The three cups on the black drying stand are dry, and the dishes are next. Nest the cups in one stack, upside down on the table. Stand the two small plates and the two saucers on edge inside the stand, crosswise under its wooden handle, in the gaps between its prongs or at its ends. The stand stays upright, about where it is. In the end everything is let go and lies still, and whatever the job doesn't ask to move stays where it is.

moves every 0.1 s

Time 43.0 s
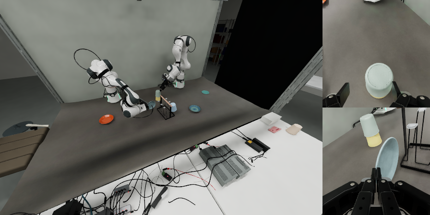C539 R463676484535538586584528454004e365575483 L499666552438579499499500600078e571537634

L557476442501487494500
L554487429502485493500
L550492419502484493500
L547495412503483493500
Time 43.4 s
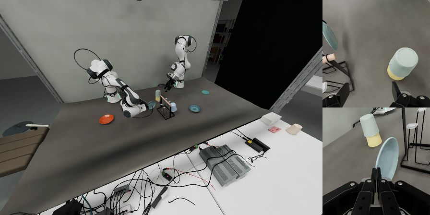C539 R463676484535538586584528454004e365575483 L515661534444583491484500599078e574538632

L546498408502483494500
L547500405502482494500
L548500404501482494500
L548499404501482493500
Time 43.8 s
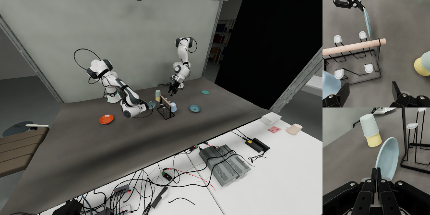C539 R463676484535538586584528454004e365575483 L529662509450585485468498595078e574542618

L545497409500483494500
L541496415499484494500
L532495433499487495500
L525494449499490496500
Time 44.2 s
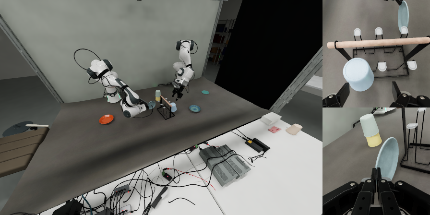C539 R463676484535538586584528454004e365575483 L539663488457588479455499589078e575547606

L516493467499493497500
L511492480499496498500
L509491488499497498500
L509490491498498498500
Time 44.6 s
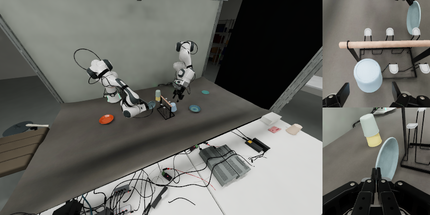C539 R463676484535538586584528454004e365575483 L540664484457588478453499588078e575549602

L509489492499498498500
L509489492498498498500
L508490493499498498500
L505493496
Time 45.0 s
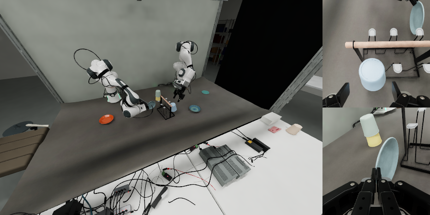C539 R463676484535538586584528454004e365575483 L542662482459588477451500587078e575549602

L502496500
L500498502
L499499503
L499499503
L499499503
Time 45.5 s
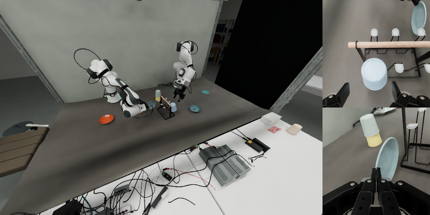C539 R463676484535538586584528454004e365575483 L543661481460588477451501587078e575549603

L499500503
L499500503
L500501503
L501501503
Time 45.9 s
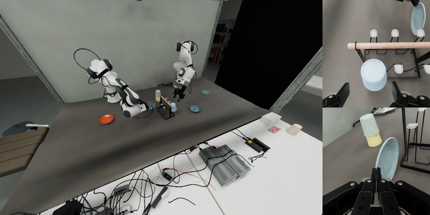C539 R463676484535538586584528454004e365575483 L542661481460588477451501587078e575549603

L501501503
L501500502
hold
hold
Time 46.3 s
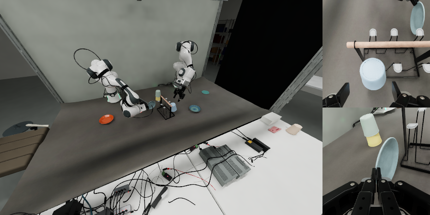C539 R463676484535538586584528454004e365575483 L542661482460588477451500587078e575549603

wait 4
L498504498
L496508497
L492517495
L489525492
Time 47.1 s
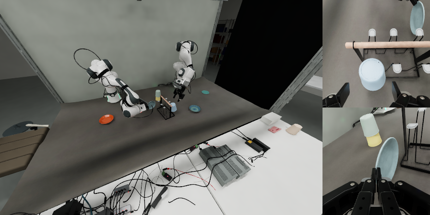C539 R463676484535538586584528454004e365575483 L541662482460589477451501587078e575549603

L486534488
L483539485
L483539483
L482535481
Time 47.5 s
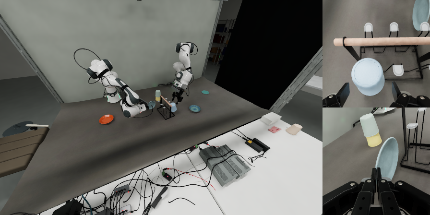C539 R463676484535538586584528454004e365575483 L538671482461589477451501587078e574552598

L485526481
L487519481500500503500
L490511483499500503500
L492506485499500503500
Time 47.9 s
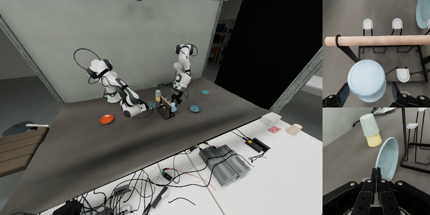C539 R463676484535538586584528454004e365575483 L536677480461590478451501587078e573556595

L493504487499500503500
L493503488499500503500
L493504489499500503500
L493504489499500503500
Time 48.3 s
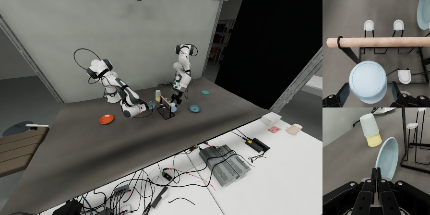C539 R463676484535538586584528454004e365575483 L536676479461589477451501587078e573556594

L494504490
L495504493
L496503496
L498501499
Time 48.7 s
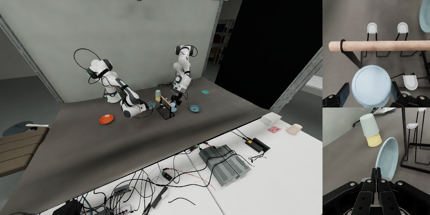C539 R463676484535538586584528454004e365575483 L535678477459588477451500587078e573558592

hold
L500498502
L501498502
L502498503
L502498503
L502498503
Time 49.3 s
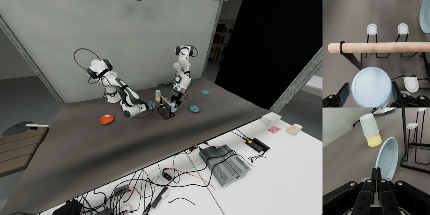C539 R463676484535538586584528454004e365575483 L534678477459588477451500587078e572558592

L502498503
L501498503
L500498503
L500498503
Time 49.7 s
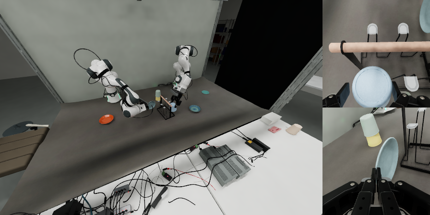C539 R463676484535538586584528454004e365575483 L534678477459588477451500587078e572558592

L500499503
L501500503
L501501503
L501501503
L501501502
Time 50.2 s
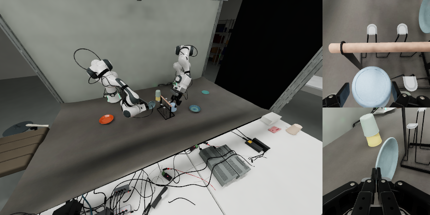C539 R463676484535538586584528454004e365575483 L534677477459588477451500587078e572558592

hold
hold
hold
hold
L500500500500500500460
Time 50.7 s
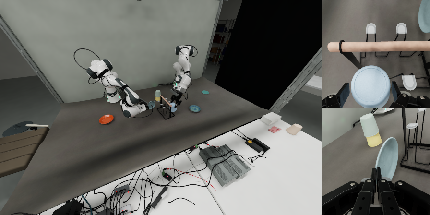C539 R463676484535538586584528454004e365575483 L535677477459588477451500587078e572558592

L500500500500500500460
L500500500500500500460
L500501500500500500460
L500501500500500500460
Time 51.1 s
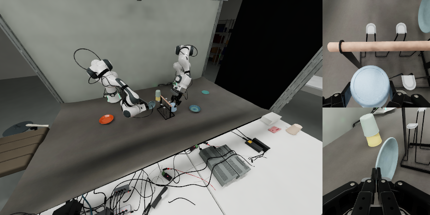C539 R463676484535538586584528454004e365575483 L535677478459588477451500587067e572558592

L500500499500500500460
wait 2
L500495499
L500489499
L499473499
L499459499
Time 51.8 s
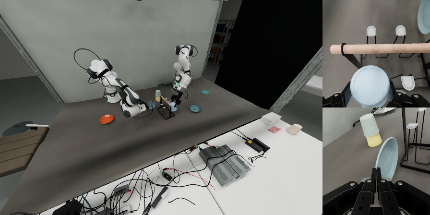C539 R463676484535538586584528454004e365575483 L534674477458588477452500588067e573556594

L499441499
L500430499
L501429506501501498490
L502432512502503498490
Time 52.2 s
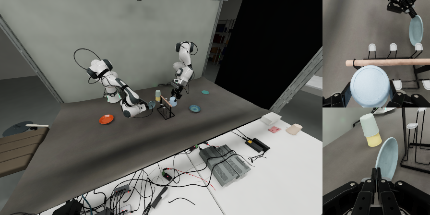C539 R463676484535538586584528454004e365575483 L533655478457587477453500588067e574550602

L505448533502510498490
L508462550503516497490
L509474567503522497490
L510481578502526497490
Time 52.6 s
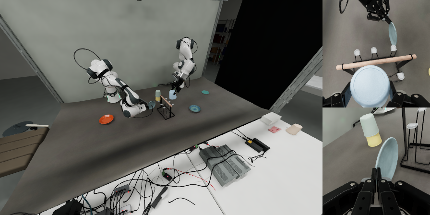C539 R463676484535538586584528454004e365575483 L533642491453587486468497595067e576544613

L504483582501528498490
L497484584501530499490
L485490580500531501490
L475496576500531502490
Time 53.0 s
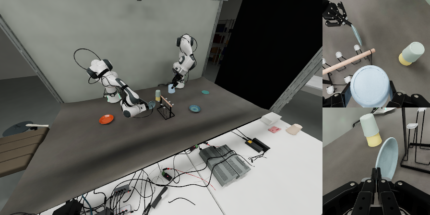C539 R463676484535538586584528454004e365575483 L530637516450586503499495600067e577539626

L464508567499530504490
L455517561499529505490
L446526552499527507490
L441531545500526507490
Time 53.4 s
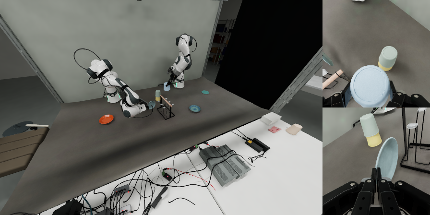C539 R463676484535538586584528454004e365575483 L516641535448583519529497596067e576538630

L443532536500523507490
L446532526500520507490
L459526514500515506490
L470521505500510504490
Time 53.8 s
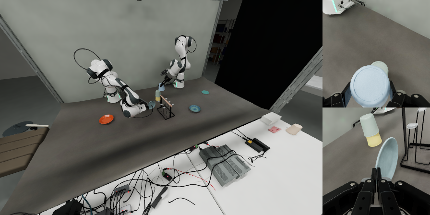C539 R463676484535538586584528454004e365575483 L502649547448580531548498588067e573539627

L482513495499505502490
L489506490
L491501487
L492499487
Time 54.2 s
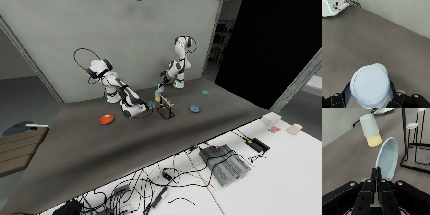C539 R463676484535538586584528454004e365575483 L500652548448579533551498586067e572539625

L492500487
L492500488
L493501489
L495502492
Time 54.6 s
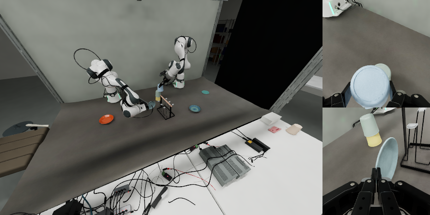C539 R463676484535538586584528454004e365575483 L499651546448579531551500586067e572540624

L497503495
L499502498
hold
hold
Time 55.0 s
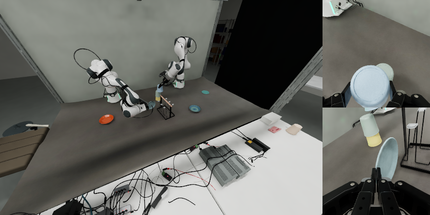C539 R463676484535538586584528454004e365575483 L498652545448579532551500586067e571540622

L502498501
L502498501
L502498501
L502498501
L502498501
L502498501
L502498501
L501498502
L501498502
L501499502
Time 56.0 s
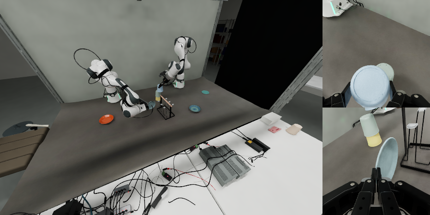C539 R463676484535538586584528454004e365575483 L498652544448579531551500586067e571540622

L501500503
L501501503
L501501503
L501501503
R502500501 L500502504502500501490
R504500503499500499496 L500502505504500502490
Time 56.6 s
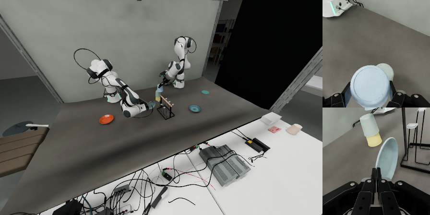C539 R463676484535538586584528454004e365575483 L498652545447579531551500586067e571540622

R510500508498501499496 L497504508509500505490
R516501512497502499496 L495507511513500507490
R523500517497503499496 L493512512517501510490
R526499520498503499496 L491517512520501512490
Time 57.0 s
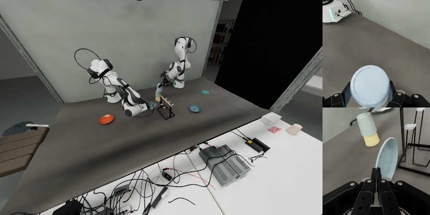C539 R466678486535540584584525453004e366575484 L497652550442571540550492586067e572541620

R527497519499503500496 L489519510518502511490
R526496517 L488520507515502510490
R525496513501503500496 L487518505508502507490
R526495511501503501496 L486516505503502504490
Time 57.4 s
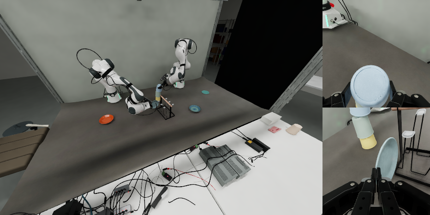C539 R473678491535542584585524452004e369575485 L495657555437560549550484585067e571544613

R527496510502504501496 L488513505495502500490
R530496509502504501496 L489512505489502496490
R534496511503504500496 L491513507484502493490
R537497513503503500496 L493512511481502491490
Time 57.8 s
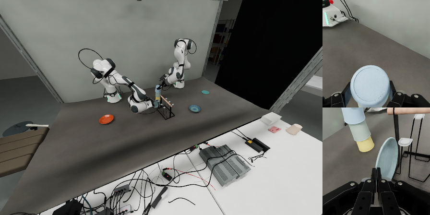C539 R478678495536543583584523452004e372575486 L492661555439566544550489586067e570544614

R540500514503503500496 L497511511482502491490
R542502515503503500496 L500511510483502491490
R537508515504503500496 L503510507487502493490
R532513513504503500496 L505510504491502494490
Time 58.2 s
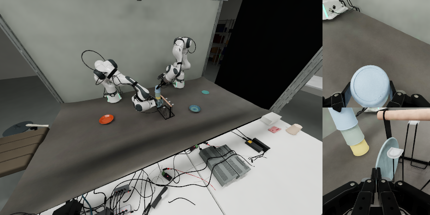C539 R486679499536544583584523452004e376578487 L490663558444575534549497587067e569541622

R524517508505503500496 L504508502494502496490
R518519504505503501496 L504507500496502497490
R513515501504503500496 L502506500497503498490
R511512500504503500496 L501505500497503498490
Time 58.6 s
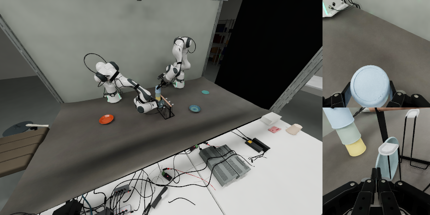C539 R489684501536542583584524451004e378582486 L491664558444577532549498587067e569540623

R510507499502502500496 L501504500497503498490
R509505499 L501504500498503498490
R508504499 L502503500498502498490
R508504499 L502502500
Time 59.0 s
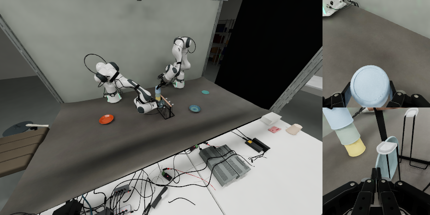C539 R489685501537541583584524451004e379583485 L491664558446578532550500586067e569540624

R508504499 L503502500
R508504499 L503502500
R506503499 L502501500
R504502498
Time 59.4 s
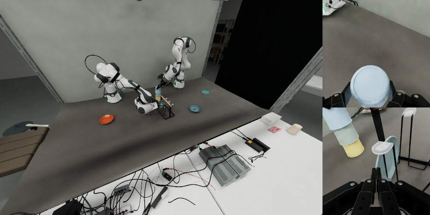C539 R491686501537541584584524451004e379585485 L491664558447578532551500586067e569540624

R502501498
R500499498
R499499499
R499499499
